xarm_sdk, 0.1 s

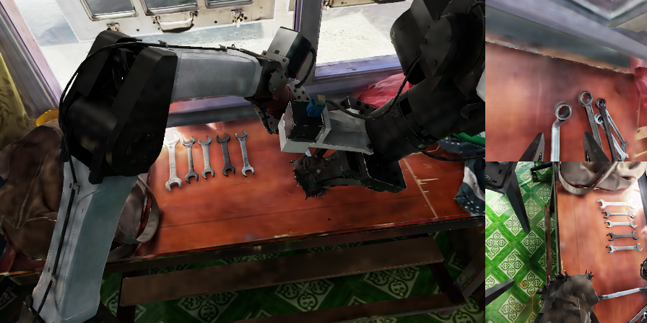R 220 -79 221, 5 63 -78, 95 20 22, 23. L 506 -40 57, 52 -25 -82, 36 -81 47, 37. Camera -63 -49 558, 65 15 -75, 16 -99 -6
right.set_servo_cartesian([219.7, -78.8, 220.9, 163.9, -36.0, 111.4])
right.set_gripper_position(209)
left.set_servo_cartesian([505.8, -40.3, 57.3, 150.0, -19.2, 34.6])
left.set_gripper_position(329)

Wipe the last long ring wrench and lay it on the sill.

right.set_servo_cartesian([219.6, -78.6, 220.9, 163.9, -36.0, 111.4])
right.set_gripper_position(0)
left.set_servo_cartesian([507.0, -42.1, 58.4, 149.0, -19.5, 34.4])
left.set_gripper_position(321)
